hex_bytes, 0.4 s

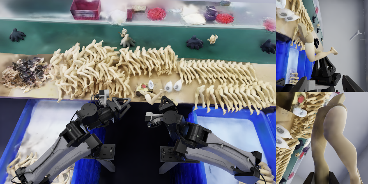R 131 690 379, -14 26 96, -45 -88 17, 21. L -42 662 345, 82 12 55, 10 -99 8, 49. Camera 951, 1 85 52, 100 -1 0

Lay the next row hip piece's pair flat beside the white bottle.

77F76890786F732B89FFF7F880F7FB8007FE7F475E
